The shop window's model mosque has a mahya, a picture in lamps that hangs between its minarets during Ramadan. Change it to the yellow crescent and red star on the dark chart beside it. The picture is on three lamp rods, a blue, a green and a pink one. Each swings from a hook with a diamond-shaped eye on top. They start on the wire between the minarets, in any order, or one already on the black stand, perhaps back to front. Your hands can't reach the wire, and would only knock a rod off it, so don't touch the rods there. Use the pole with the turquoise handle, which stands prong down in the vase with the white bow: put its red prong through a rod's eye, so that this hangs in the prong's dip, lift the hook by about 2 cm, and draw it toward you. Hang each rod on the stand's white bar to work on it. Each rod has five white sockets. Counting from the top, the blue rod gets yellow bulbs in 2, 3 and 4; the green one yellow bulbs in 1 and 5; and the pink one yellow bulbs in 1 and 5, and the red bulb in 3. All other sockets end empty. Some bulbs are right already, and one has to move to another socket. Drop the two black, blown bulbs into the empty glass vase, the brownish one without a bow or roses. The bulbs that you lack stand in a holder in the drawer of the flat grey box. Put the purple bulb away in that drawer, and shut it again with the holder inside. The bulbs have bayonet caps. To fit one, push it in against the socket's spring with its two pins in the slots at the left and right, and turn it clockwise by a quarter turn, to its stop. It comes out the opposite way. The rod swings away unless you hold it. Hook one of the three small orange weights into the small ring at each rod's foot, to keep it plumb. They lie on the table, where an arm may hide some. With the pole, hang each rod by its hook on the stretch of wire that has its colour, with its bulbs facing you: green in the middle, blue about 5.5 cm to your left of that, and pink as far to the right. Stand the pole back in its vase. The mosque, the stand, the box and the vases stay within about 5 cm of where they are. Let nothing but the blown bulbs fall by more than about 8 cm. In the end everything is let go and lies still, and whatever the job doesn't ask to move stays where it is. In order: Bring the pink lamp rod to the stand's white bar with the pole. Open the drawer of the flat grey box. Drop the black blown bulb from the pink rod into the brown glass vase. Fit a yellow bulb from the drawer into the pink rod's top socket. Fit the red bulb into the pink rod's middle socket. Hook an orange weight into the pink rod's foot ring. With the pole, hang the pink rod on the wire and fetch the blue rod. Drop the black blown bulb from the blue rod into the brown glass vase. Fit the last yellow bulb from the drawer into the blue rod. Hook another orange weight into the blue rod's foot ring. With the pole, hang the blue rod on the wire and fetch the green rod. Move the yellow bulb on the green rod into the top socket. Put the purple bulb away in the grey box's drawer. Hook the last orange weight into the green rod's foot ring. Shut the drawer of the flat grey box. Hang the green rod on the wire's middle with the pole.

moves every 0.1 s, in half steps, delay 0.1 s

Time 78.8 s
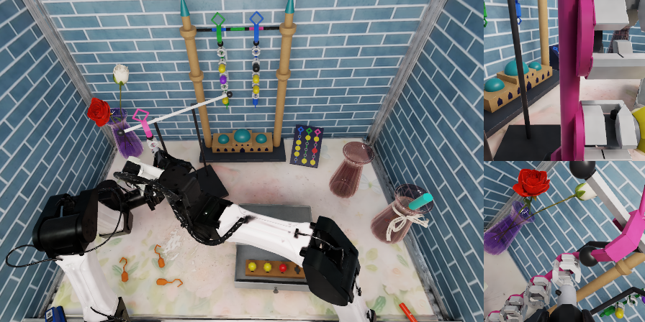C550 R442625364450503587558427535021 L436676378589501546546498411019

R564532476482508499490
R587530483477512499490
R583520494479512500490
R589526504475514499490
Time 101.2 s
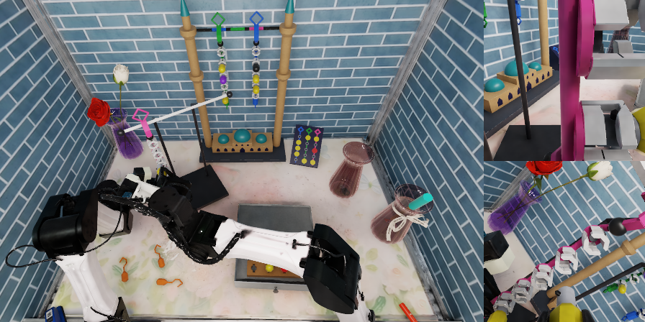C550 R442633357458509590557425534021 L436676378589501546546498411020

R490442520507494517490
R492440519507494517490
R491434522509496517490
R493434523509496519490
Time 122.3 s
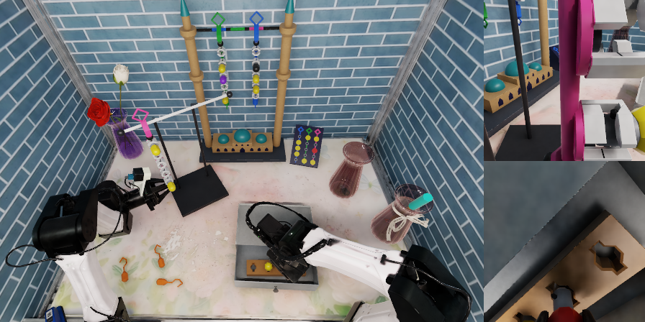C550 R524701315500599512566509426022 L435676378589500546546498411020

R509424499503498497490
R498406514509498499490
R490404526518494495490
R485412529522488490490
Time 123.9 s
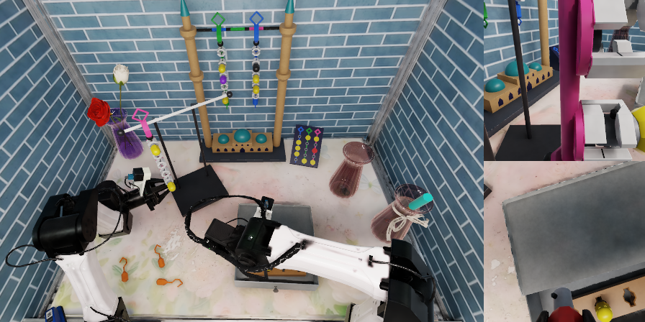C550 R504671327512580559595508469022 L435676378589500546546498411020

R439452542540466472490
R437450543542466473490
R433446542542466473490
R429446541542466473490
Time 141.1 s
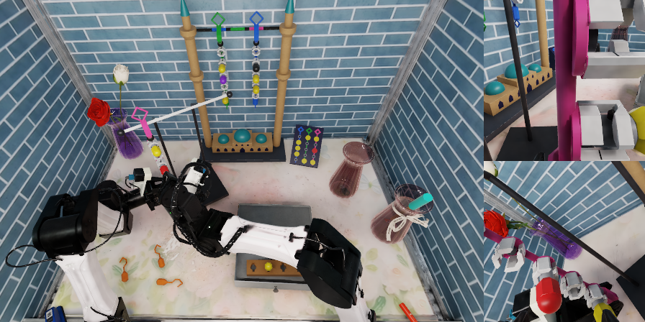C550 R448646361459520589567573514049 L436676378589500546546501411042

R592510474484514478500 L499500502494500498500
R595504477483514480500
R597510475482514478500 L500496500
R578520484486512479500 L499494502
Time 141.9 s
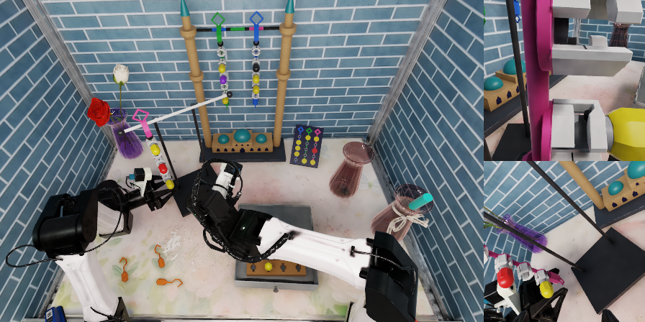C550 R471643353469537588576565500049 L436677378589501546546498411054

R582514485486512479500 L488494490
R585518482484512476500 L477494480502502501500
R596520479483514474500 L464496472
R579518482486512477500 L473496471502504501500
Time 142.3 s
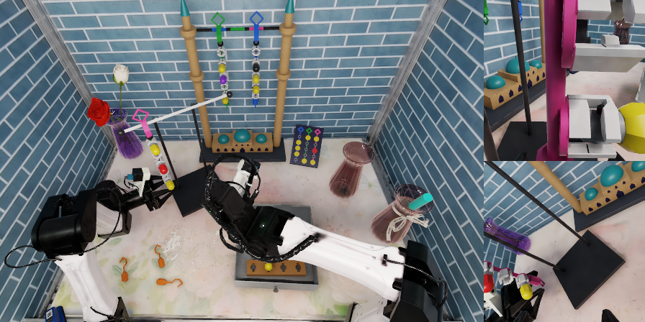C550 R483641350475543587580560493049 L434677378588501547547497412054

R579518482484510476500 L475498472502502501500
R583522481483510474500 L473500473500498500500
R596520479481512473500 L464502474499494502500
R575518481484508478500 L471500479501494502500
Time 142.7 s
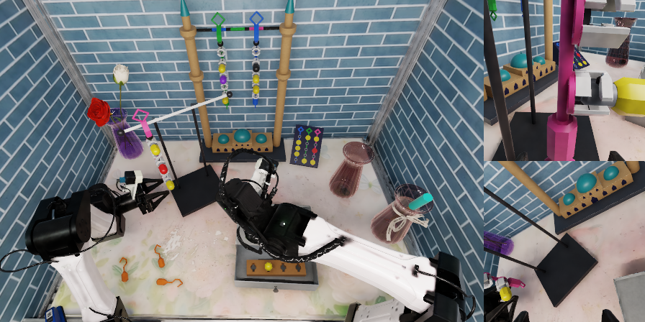C550 R495640347482549585583555486049 L428678376587502548548495413054

R573518478482506478500 L475498478497488503500
R576520477480506477500 L480502475493482502500
R589516475478508475500 L475506473489474503500
R567510479483506480500 L478506483493478504500
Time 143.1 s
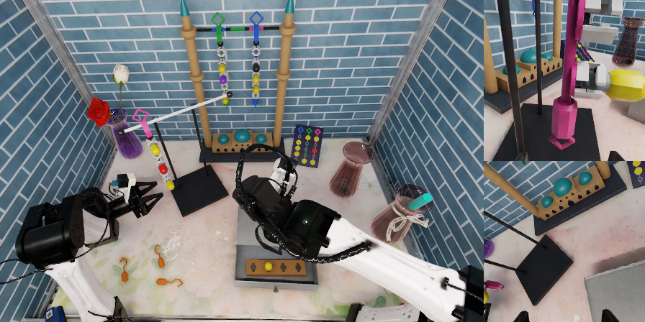C550 R507639345488555583585548480049 L424677373584503554554493416054

R568504477483506480500 L482512478490476505500
R572502478483504480500 L488516469488474507500
R587498476482506478500 L490518457485468508500
R594494474482506478500 L490512457486466510500
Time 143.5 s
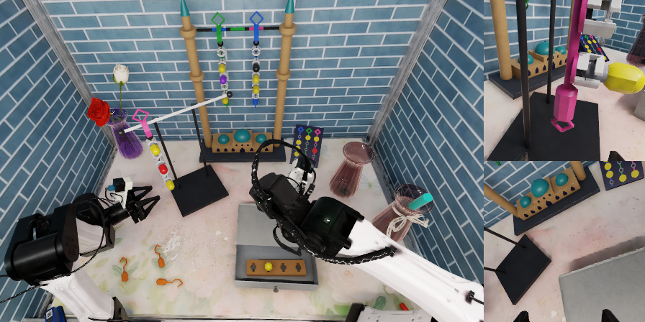C550 R518639342494561579587542474049 L421677369577508564564489424054

R592492472480504475500 L488514457488464511500
R588498472478502475500 L486518458486464510500
R588500472477500474500 L486522456484464512500
R588500470475498473500 L486522456484462512500
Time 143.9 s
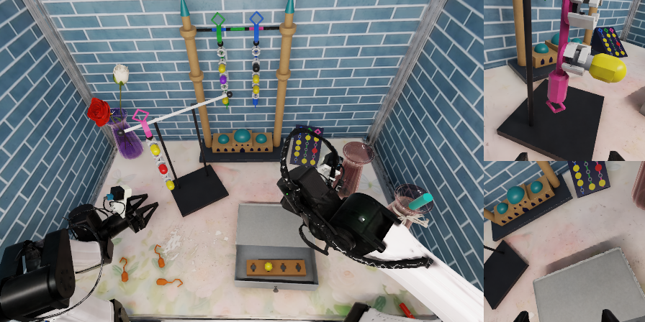C550 R533635339502566576587536467049 L420677361564515575577489437054

R584500471477498474500 L486524456484464512500
R584498471477496474500 L487530454480464511500
R584500471477496474500 L490534451478464512500
R581500474476496476500 L490536451478464510500
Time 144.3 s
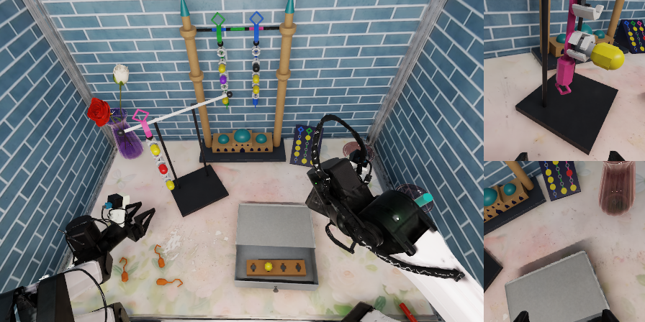C550 R547633336509570570588527461049 L419676354549522584587491452054

R578498476476494476500 L490542451474466509491
R578496478477494478500 L487552452467466507491
R575496481477494478500 L489554455465468504485
R576494485481494482500 L490554457463470503490
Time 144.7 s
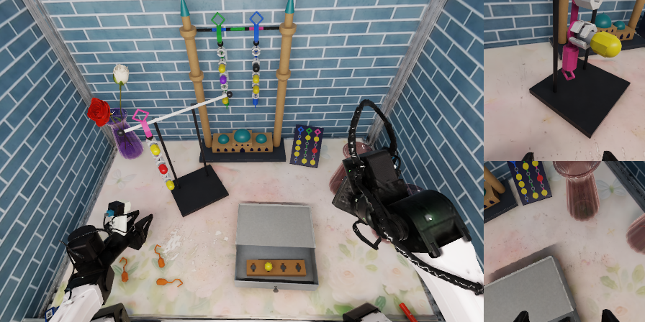C550 R562631333518574565588517456049 L419675348534529589594494466043

R574492489482494482500 L489554461462470501495
R571492494484494485500 L490550465464472502500
R570494498487492488500 L488536469466472502500
R572500503488492490500 L489520474468472503500
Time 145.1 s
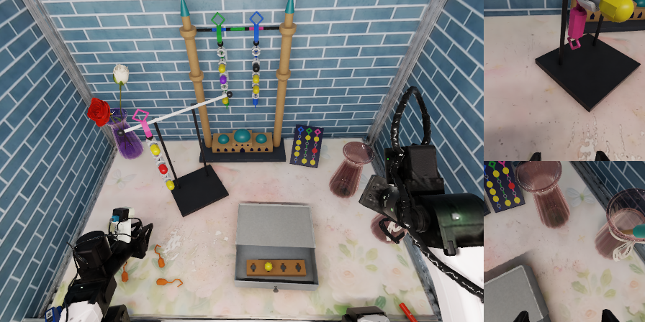C550 R577628330526575561587510451049 L419681341524543587597491478036

R558504507490490493500 L487510479474474503500
R556510515494488494500 L488512478472474502500
R561518519495488494500 L490518472468472501500
R552520520497490497500 L492512479475478501500
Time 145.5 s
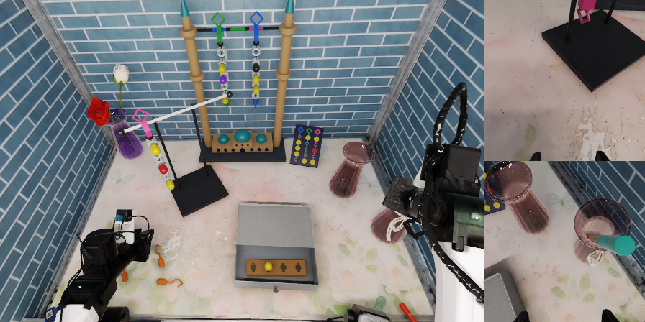C550 R589628328530575558585506448049 L420683337516556582599489488036

R554530514494494500500 L494514479475478501500
R557532511493498502500 L494518477472476502500
R560534508491504503500 L498516479475478501500
R547532510491502503500 L499516477470476501500
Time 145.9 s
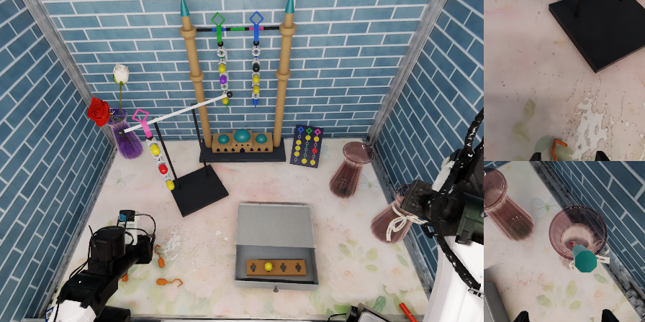C550 R599631327534575556583505444049 L422685334510567574599488497036

R529526515493498504500 L496520472466472500500
R514520515494494505500 L500524466460472500500
R510518514494496505500 L500526465458472502500
R507518512494496505500 L499528462458470502500
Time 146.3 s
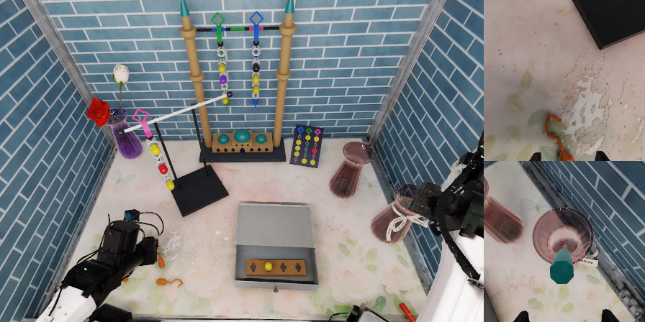C550 R603632326535576555582504443049 L424688329505579561599488508036

R506518514493496504500 L499528462458470502500
R507518512493496504500 L495522469470476503500
R507518512493496504500 L492518472474478504500
R505514510495498503500 L493516475475482505500
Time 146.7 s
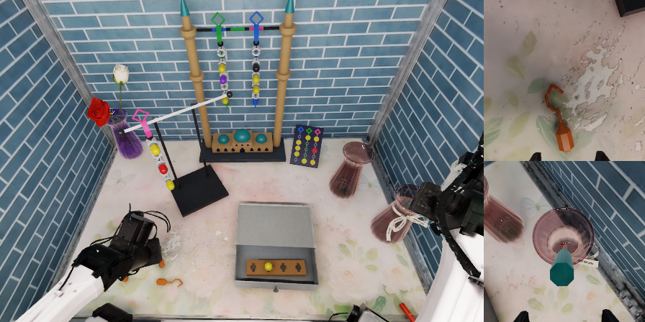C550 R604633327534577554582504443049 L425692325500590544597490521036

R503506505 L497514476475484505500
L498512480478486504500
L498516480477488506500
L500516481475488505500
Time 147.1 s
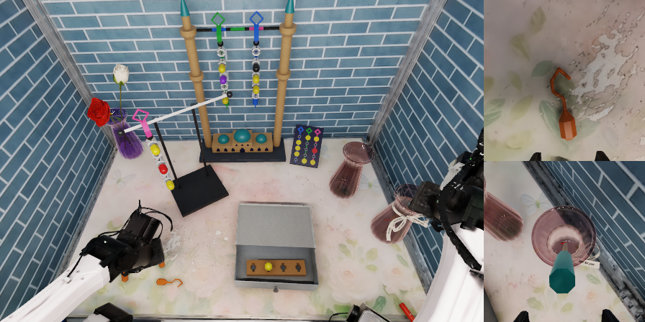C550 R604634328533578554583504444049 L426693323496594534596494529036

L503516482475490505500
L503512484480492504500
L501510484484496504500
L498508485489498503500
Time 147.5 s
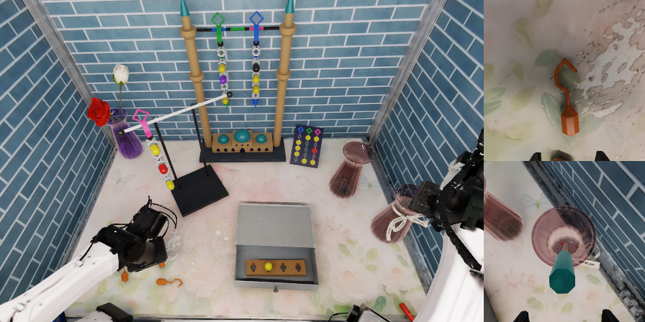C550 R604634328533578554583504444049 L426695322493597525594498534036

L498506487491498501500
L498506487493500502500
L497504489493500502500
L497504489493500502500
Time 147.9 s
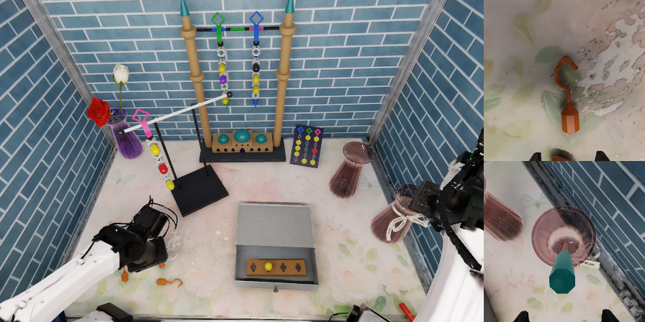C550 R604634328533578554583504444049 L426695321493597524594499535036

L497504491495500503500
L498502493
L499502496
hold
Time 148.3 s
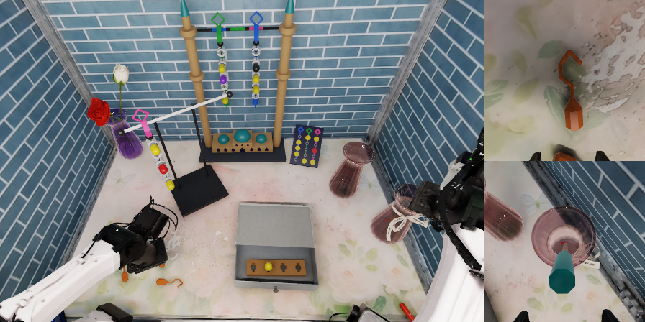C550 R604634328533578554583504444049 L426696320492597521594500535036

hold
hold
L505518516504494499500
L512534535509490497500
L512548535509490497500
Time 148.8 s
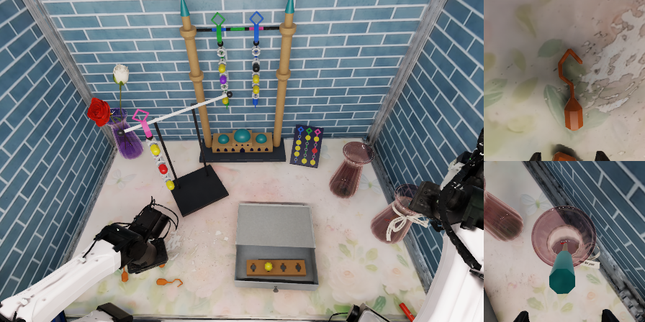C550 R604634328533578554583504444049 L427697321492597521593500536036

L508556528507490498500
L503550518506492500500
L502546515506494500500
L496542505504498501500
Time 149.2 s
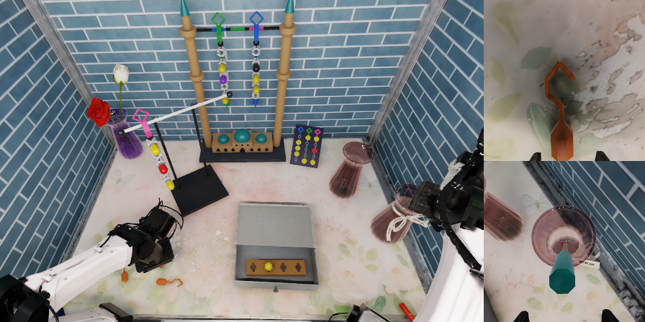C550 R604634328533578554583504444049 L428704324492598521592499540036

L491542495499498504500
L489530495
L490520497
L494510500503500503494
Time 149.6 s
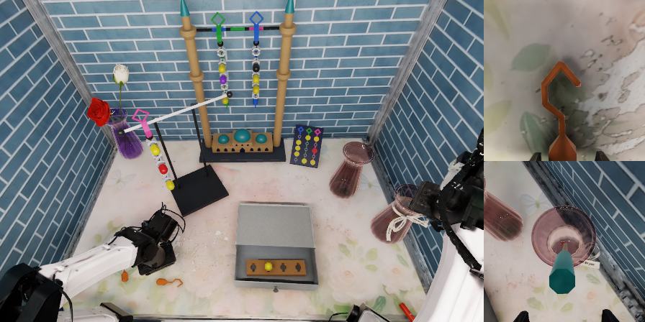C550 R604634328533578554583504444049 L428709323491598519592500540036

L492510498503500503494
L490510497501500502488
L491510495501498502488
L492506498501500502488
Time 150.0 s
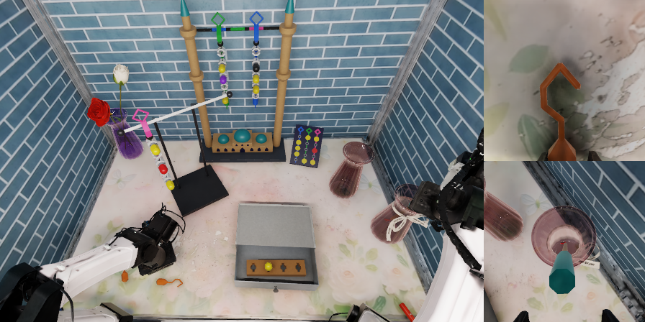C550 R604634328533578554583504444049 L428710323491598520592500540024

L496502501501500502488
L495500503501500502490
L498500501502500501491
L498500499500500500494
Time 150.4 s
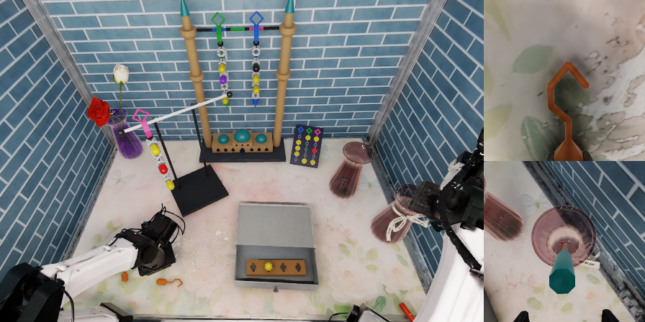C550 R604634328533578554583504444049 L427710323490597520592501540017

L498500499500500500494
L496476499499498502504
L493454496501494504500
L500434519515490500500
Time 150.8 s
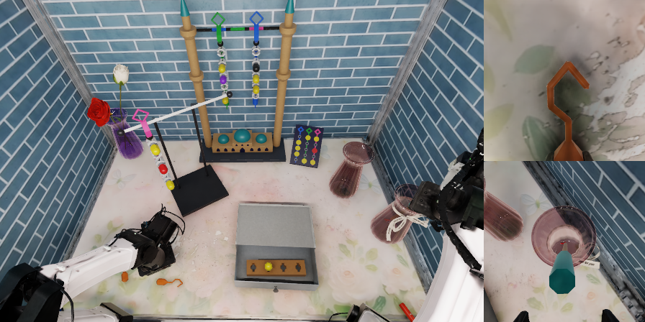C550 R604634328533578554583504444049 L427710323490597520591501540017

L511424547528486496500
L519436562539482495500
L522448565545480495500
L527456569552478493500
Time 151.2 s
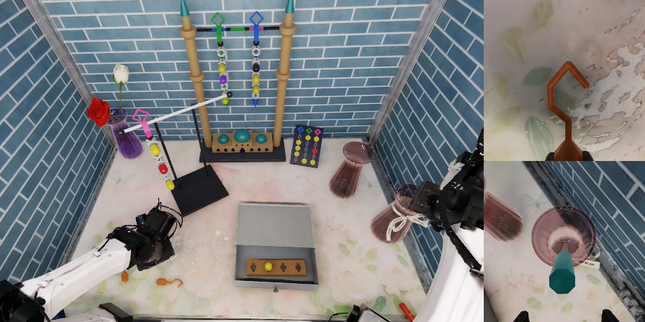C550 R604634328533578554583504444049 L428701328489594532589496545017

L529458576557478490500
L527462575560476489500
L527462575560476489500
L531458576562476488500
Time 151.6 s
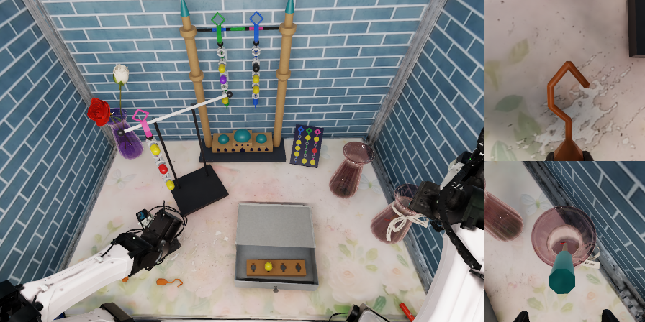C550 R604634328533578554583504444049 L432698336487584552585482549017

L532456579564476488500
L531456576565476486500
L529452576565476486500
L529446576565476484500
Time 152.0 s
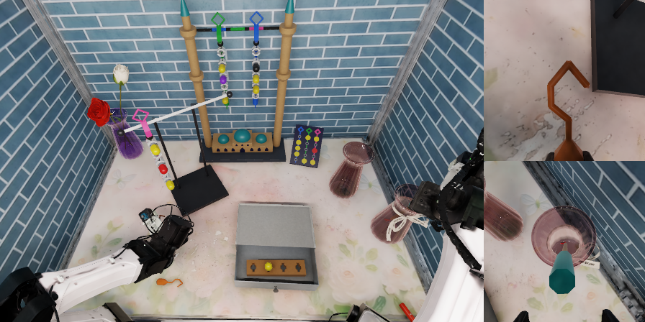C550 R604634328533578554583504444049 L436696344483569571581468550017

L532442574568476483500
L533444571566478482500
L532448566563480484500
L529458561554484487500
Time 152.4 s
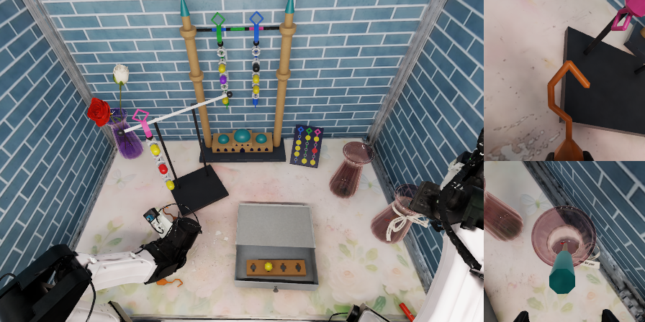C550 R604634328533578554583504444049 L440694353478549584575454547017

L529468557547488491500
L520476552535492494500
L515476548526496496500
L511472547521498494500
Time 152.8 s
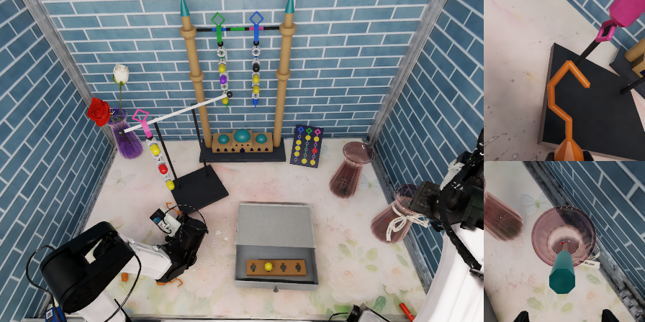C550 R604634328533578554583504444049 L442696359474536590573447543017

L511470541518498495500
L506472535514498496500
L503478530511498497500
L499478531509498497500
